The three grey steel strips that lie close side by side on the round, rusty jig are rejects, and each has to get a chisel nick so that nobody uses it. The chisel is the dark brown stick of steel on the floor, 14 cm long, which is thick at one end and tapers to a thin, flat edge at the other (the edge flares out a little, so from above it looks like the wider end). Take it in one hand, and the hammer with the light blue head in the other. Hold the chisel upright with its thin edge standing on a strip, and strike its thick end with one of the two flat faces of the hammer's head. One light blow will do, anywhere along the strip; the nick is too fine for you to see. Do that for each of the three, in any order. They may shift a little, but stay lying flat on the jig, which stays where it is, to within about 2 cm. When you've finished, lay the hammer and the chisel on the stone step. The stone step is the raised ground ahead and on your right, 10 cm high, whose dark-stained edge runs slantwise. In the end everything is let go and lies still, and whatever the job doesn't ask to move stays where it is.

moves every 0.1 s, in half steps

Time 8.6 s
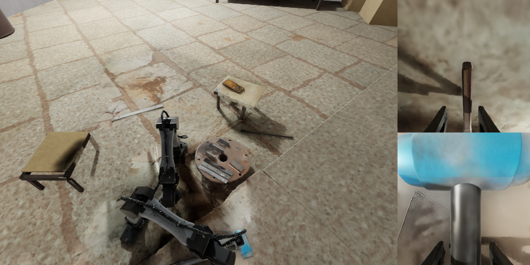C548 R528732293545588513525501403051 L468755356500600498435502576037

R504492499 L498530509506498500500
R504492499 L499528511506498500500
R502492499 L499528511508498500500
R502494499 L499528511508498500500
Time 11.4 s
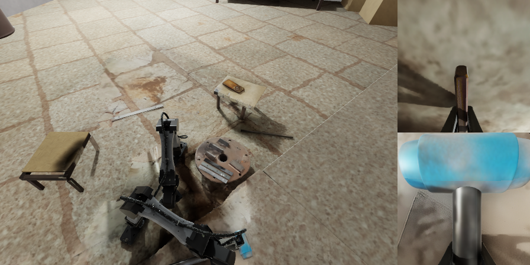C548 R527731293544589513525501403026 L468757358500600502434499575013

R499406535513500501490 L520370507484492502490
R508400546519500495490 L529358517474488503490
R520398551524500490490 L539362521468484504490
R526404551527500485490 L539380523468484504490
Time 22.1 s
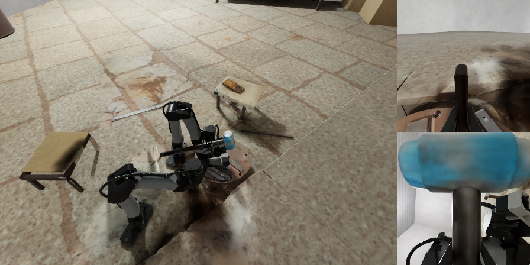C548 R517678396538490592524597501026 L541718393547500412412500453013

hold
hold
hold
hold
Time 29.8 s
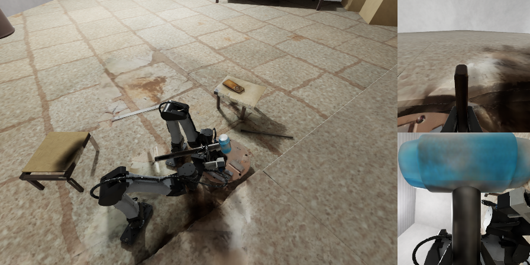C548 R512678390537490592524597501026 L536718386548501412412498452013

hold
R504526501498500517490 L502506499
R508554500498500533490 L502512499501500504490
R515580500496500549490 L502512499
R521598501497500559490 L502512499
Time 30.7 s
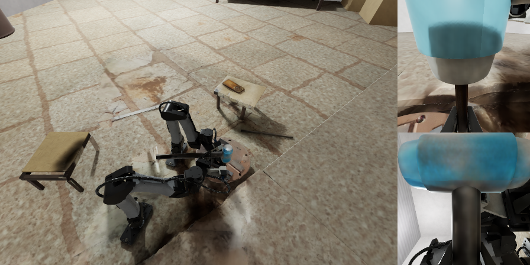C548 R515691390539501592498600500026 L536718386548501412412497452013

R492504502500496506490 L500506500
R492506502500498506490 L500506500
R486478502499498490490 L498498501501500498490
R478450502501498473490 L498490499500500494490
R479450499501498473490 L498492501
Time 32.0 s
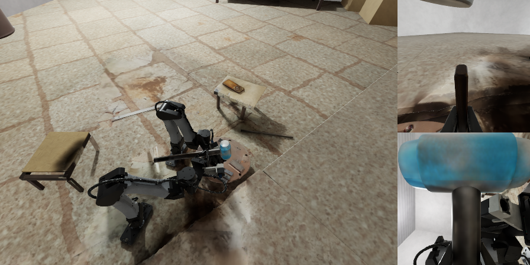C548 R512682386541493591516599500026 L532715382545499411411500455013

R466470490500492484490 L496482493497494490490
R464470491500492484490 L494482493497496490490
R467466494502492483490 L497480495497496490490
R472466497502494483490 L500478500497496488490
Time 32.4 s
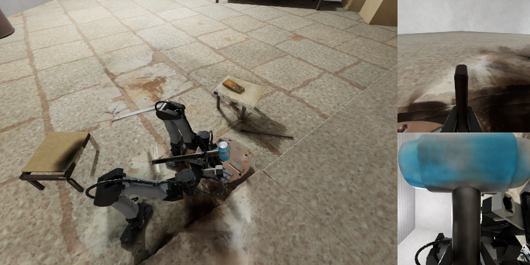C548 R510682384540493591517598500026 L531716380546500411411499454013

R475470500502494485490 L501476504497496488490
R478472502501494487490 L501476504497496488490
R478470502501494487490 L501474504497496488490
R480470501501494487490 L501474504497496488490
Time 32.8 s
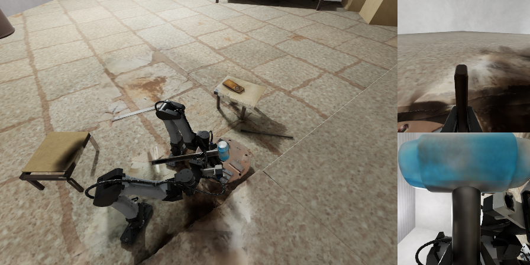C548 R509681384539492592519598500026 L531716381547500412412499453013

R482472501501496487490 L499476502497498488490
R488480501501496489490 L500484500497498490490
R496488501500498494490 L500490500498500494490
L500492500
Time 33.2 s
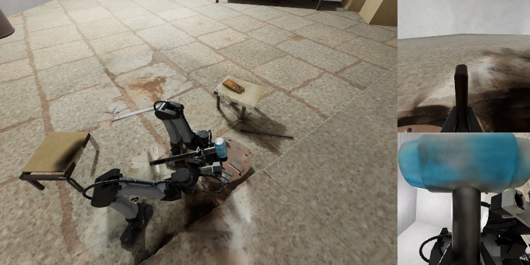C548 R507677384536489593524597502026 L531714381547498412412502453013

R506502500 L500494500
R506504500 L500496500
R506502498
R506502500
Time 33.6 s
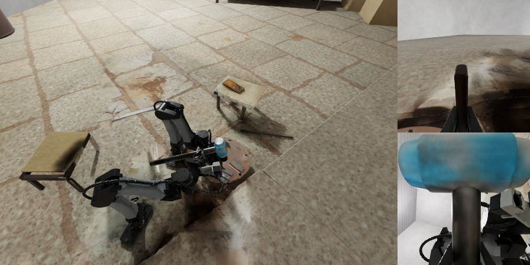C548 R507677384536489593525597502026 L531713381547497412412503453013

R506504500
R506502500 L502506499501500502490
R506502500 L504512499502500506490
R506502498 L504520499502500508490
R506502498 L504518499502500508490
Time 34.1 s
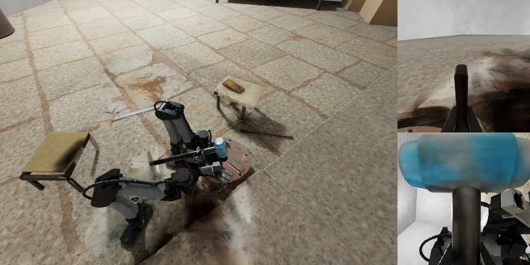C548 R507677384536489593524597502026 L531714381547497412412502453013

R506502498 L504522499502500508490
R506502500 L504520499502500508490
R504502501 L504526499503500510490
R504500499 L504526499503500510490
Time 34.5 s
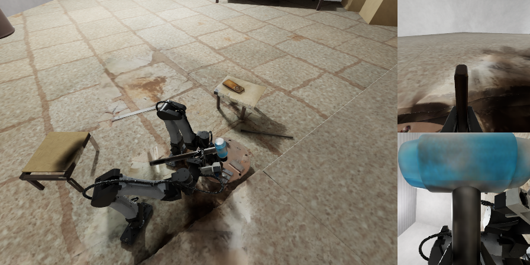C548 R507678384536490593524597501026 L532716380547499412412500453013

L504526499503500512490
L502526499503500512490
L502526499503500512490
L504532499504500514490
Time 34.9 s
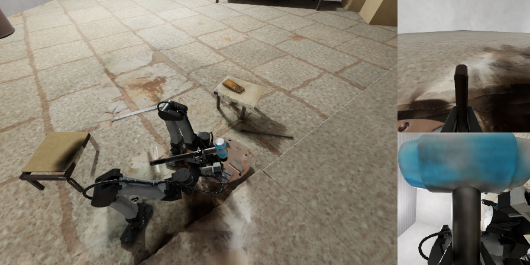C548 R507678384537490592523597501026 L532718380547501412412499453013

L504534499504500514490
L504538499504500515490
L500500500500500500490
hold
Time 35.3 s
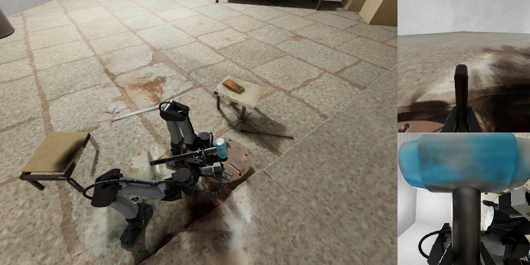C548 R508678384537490592524597501026 L532718380547499412412500453013

hold
hold
L500506500
L500506500
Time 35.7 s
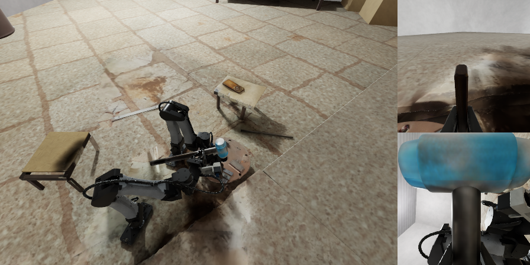C548 R508678384537490592524597501026 L532718380547499412412500453013

L500506500
L500504500
hold
hold
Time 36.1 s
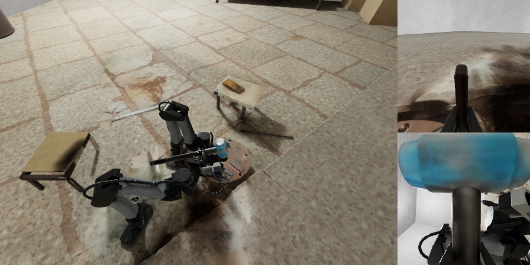C548 R508678384537490592524597501026 L532718380547500412412500453013

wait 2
R504528501498500517490 L502508499
R508556500498500533490 L502512499501500504490
R515582500497500550490 L502512499
R521604501495500561490 L502512499
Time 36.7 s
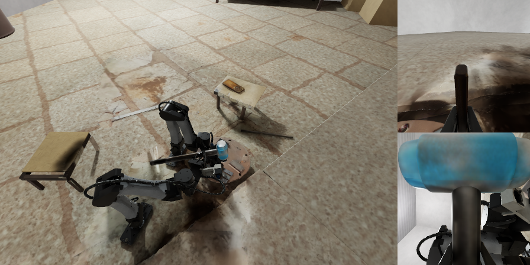C548 R509682384538494593514599500026 L532718380547500412412500453013

R523618500496500569490 L502512499
R523620500496500571490 L502510499
R511588501498500554490 L502510499
R492532500500500523490 L502510499
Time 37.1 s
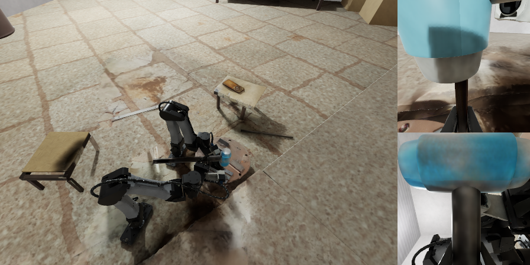C548 R513691384538502592497600499026 L532718380548500412412500452013

R479504499502500506490 L500508500
R479506499 L500508500
R473478499503500489490 L498500501500500500490
R464450497503498472490 L498492501499500496490
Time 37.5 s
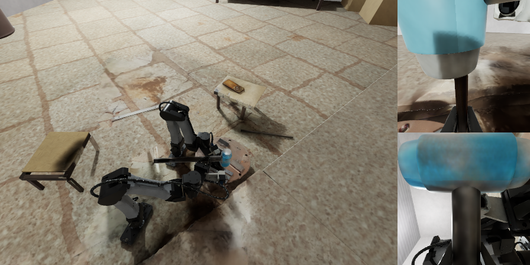C548 R514691384540502591497600499026 L532718380547500412412500453013

R468444471492496471490 L504466493500498500490
R475444445480494472490 L509442487499496504490
R486460423470492479490 L515436479501488518490
R493474417463492487490 L525442477499478529490
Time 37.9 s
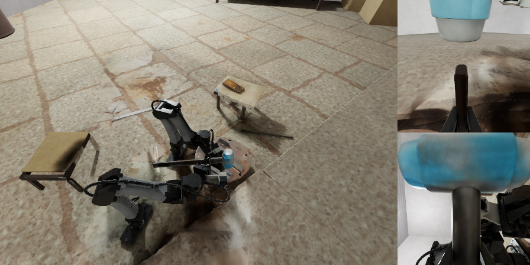C548 R516682373544505590511599489026 L533711378548501413413498452013

R486502423461488494490 L531470475502470545490
R474528432462482504490 L538494480502466555490
R469550438466478511490 L542500481503462557490
R468568442469476516490 L544494480502462553490
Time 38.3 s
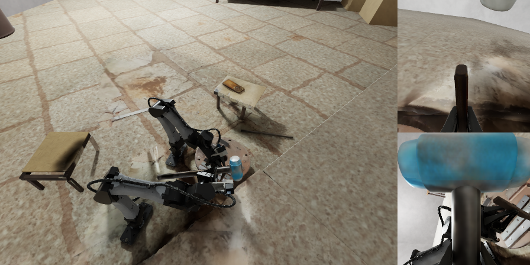C548 R521679357550522584519591464026 L536710372557517420422480441013

R462576444475476521490 L544486478499460550490
R457570445478478520490 L545486476498460548490
R455558448482478517490 L545492476498460548490
R457548453485478514490 L543494476496460549490
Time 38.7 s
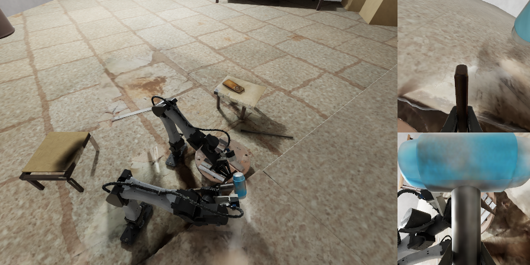C548 R524689342548543576517581443026 L542711366562535430439466429013

R458542459487480514490 L543492474496460547490
R459542463491482513490 L540490473493462545490
R460542467493484514490 L538492473493462545490
R463542468494484516490 L537494474495462545490
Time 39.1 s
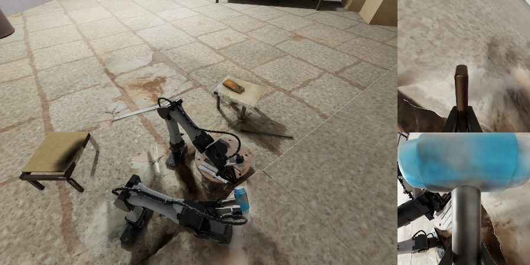C548 R525697328547559566520566427026 L548714361562552441461455420013

R467544469494486516490 L534496472495462545490
R470546471496488516490 L532498473495462545490
R468548473494490516490 L529502476496462547490
R469550475493492514490 L525504479496462547490
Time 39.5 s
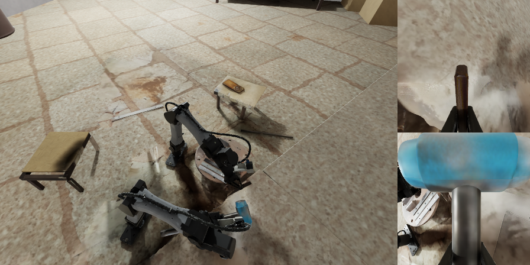C548 R527705316547571553522549416026 L554717355557566451486450415013

R471552477491492513490 L522508480498462546490
R475556478488494511490 L516510481498462548490
R480564480484494510490 L512512484500462548490
R481574482482494511490 L509514487500462548490
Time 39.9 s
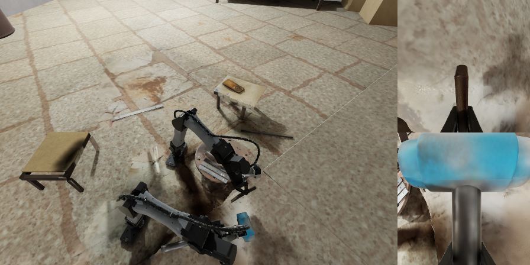C548 R528710305549580536523528407026 L559720350548579461511450414013

R477584490478496512490 L502514493501464549490
R474586495476496512490 L499516496501464551490
R470562510490496511490 L493508504500472539490
R474544517487496505490 L490510509500472539490
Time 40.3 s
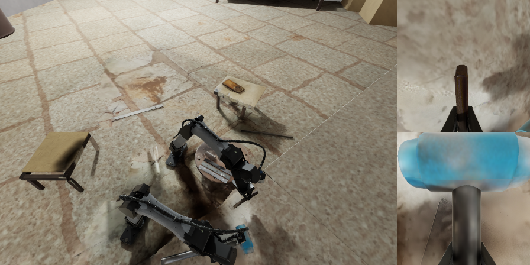C548 R528723296546587518522509403026 L560724346536587467531455416013

R478532526486494502490 L489510513502472539490
R478526533487494499490 L496504509500474533490
R474520536 L495504512501478529490
R474514536506496500490 L488504518501482527490
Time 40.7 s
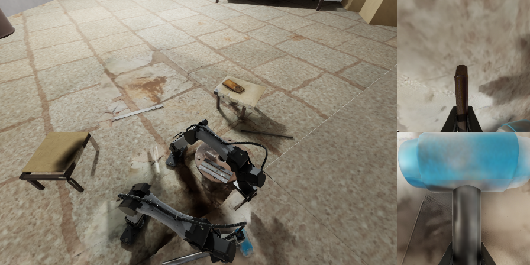C548 R529728295546588508524496403026 L561726345526592470544461419013

R476512533511498501490 L490498515500484523490
R472512536513498503490 L491496515501484520490
R469512539516498504490 L493494514500486516490
R468514542518498504490 L493498512501488512490
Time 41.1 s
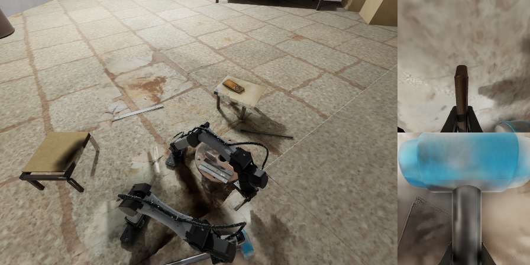C548 R530730293548588505523493403026 L561727345521593472550464421013

R468518544518498506490 L491502515501490512490
R466520544518498506490 L495504512501492510490
R464520545519498508490 L497502511500492508490
R462518545519498509490 L499496511500492506490
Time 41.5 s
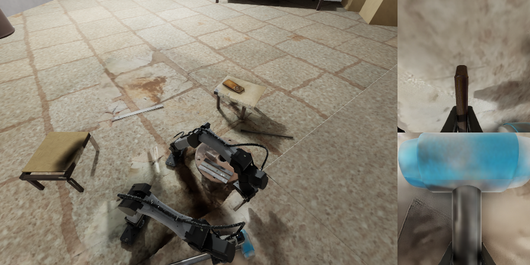C548 R530730293550587504524491403026 L560729346519594472552466421013

R462518545520498511490 L499492511499492504490
R460518546520498511490 L499490511499492504490
R460518546520498511490 L499492511499492504490
R460518546520498511490 L499492511499494504490
R462518543520498511490 L499490511499494504490
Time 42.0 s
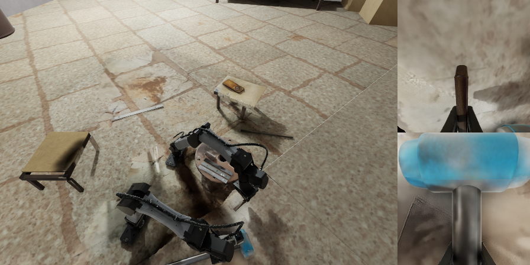C548 R529731294550586504523491403026 L560729346519594473554467423013

R467518540520498511490 L498490509
R474516534518498512490 L497490503
R480516528515498510490 L498492499
R485512521510498508490 L498494499
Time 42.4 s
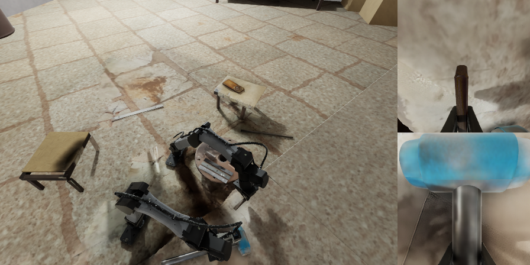C548 R527731297548587510524498403026 L560728347518595473556468424013

R489512513506498507490 L499494498
R491510506 L499494498
R493510504 L499494498
R494508502 L499494498
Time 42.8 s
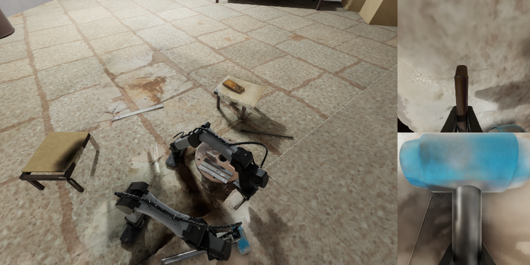C548 R526731298548587512523500403026 L560728347518595473556468424013

R494508502 L499496498
R494508502 L499496498
R494508502 L499496498
R494508502
R496508501
R496508501
R496506501
R496506501
R496506501
R496506501
R496506501 L502502499
R496506501 L500508500
R496506501 L500514500
R496506501 L500522500
R496506501 L499524502
R496506501 L499522502
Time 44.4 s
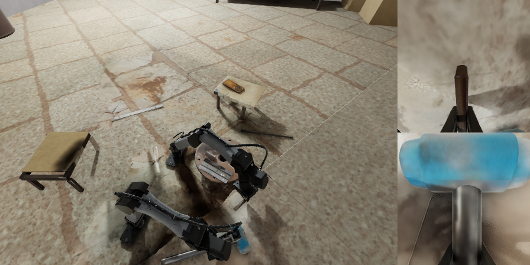C548 R526731298548587512523500403026 L560731347517595473556468424013

R496506501 L499518502
R498504501 L498518501
R498504501 L498516501
R498504501 L498518501
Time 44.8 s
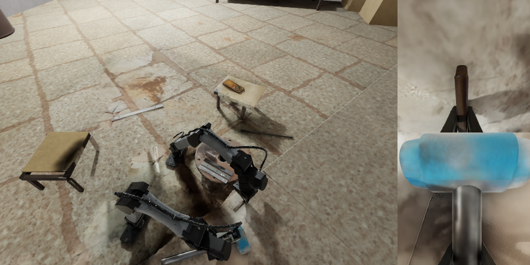C548 R526731298548587512523500403026 L560733347518594472556467424013

R498504499 L497522503
R498504501 L497526503
R498504501 L497532503
R498504499 L497538503
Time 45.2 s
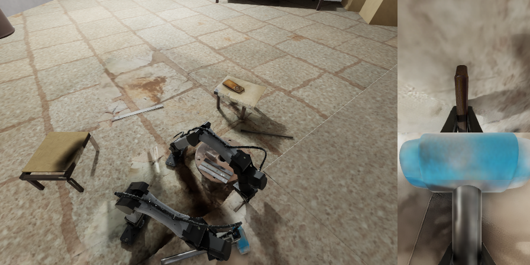C548 R526731298548587512523500403026 L561733346520594471555465424013

R500500500 L500500500500500500490
L500500500
hold
L500504500
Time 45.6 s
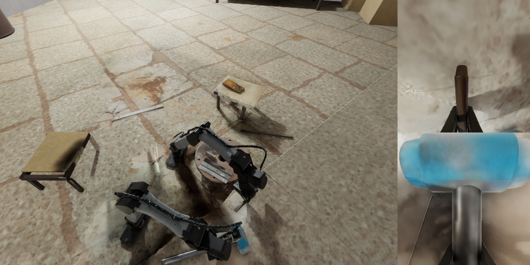C548 R526731298547587512524500403026 L561732346521593470555464425013

R500500500500500500531 L499506502502500501524
R500500500500502500531 L497504503502500501524
R501500498502504499526 L499504502501500502519
R508494483503512495500 L497508503
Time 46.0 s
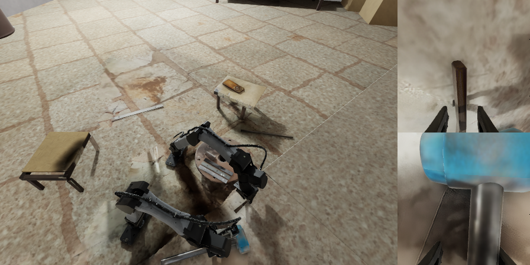C548 R525732302544589514530501405055 L561731346521593469555463425035

R508486477502514493500 L495500505
R507478480500512494500 L491492506
R501454481500512492500 L486466516500500500500
R495430483499510490500 L476444525499500498500
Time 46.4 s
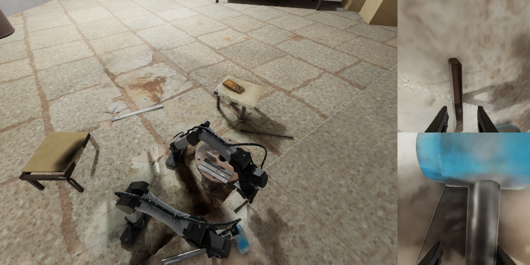C548 R524732301544589514529502404055 L561728346522592468554461425035

R492406486497510482500 L467428531494500493500
R493390489495508472500 L462424537491500488500
R495396497494508470500 L464450536491500490500
R500410500494506470500 L472474528492500492500
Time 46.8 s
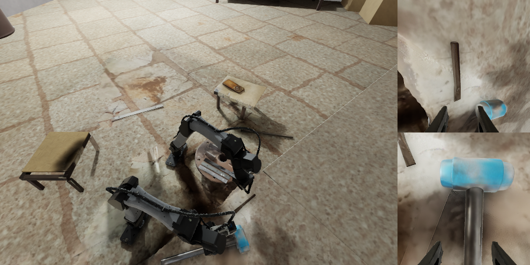C548 R523718301553584511528496404055 L556712351529588462551452428035

R501444498497508480500 L487504514
R504470493499508488500 L496524507
R506488490500508494500 L502528501
R505492488500508494500 L501530504
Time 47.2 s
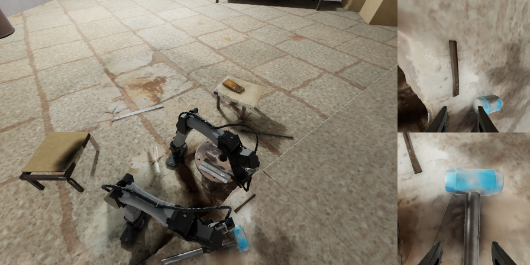C548 R522714301557582510528493404055 L555710351531586459549449430035

R505492488500508494500 L499530504505500503500
R505492488500508494500 L499530504505500505500
R504492493500506494500 L500526506505500503500
R502492493501504496500 L501516504
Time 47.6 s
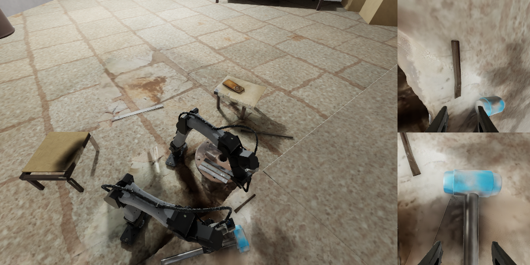C548 R523714301558581510526493404055 L555712351530587460550450429035

R501492496 L499516502
R501494498 L501508502
R502496499 L502504501
hold
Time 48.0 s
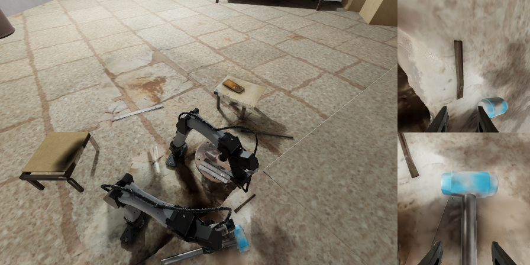C548 R523713300559580509524493403055 L554713352530587461550451429035

hold
hold
hold
hold
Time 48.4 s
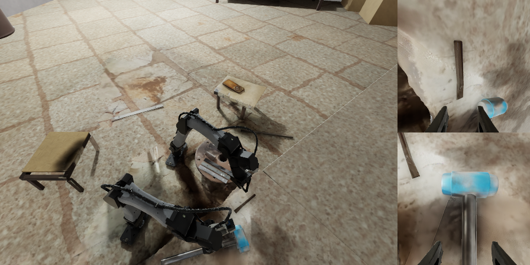C548 R523713300559580509524493403055 L554713352530587461550451429035

hold
hold
hold
hold
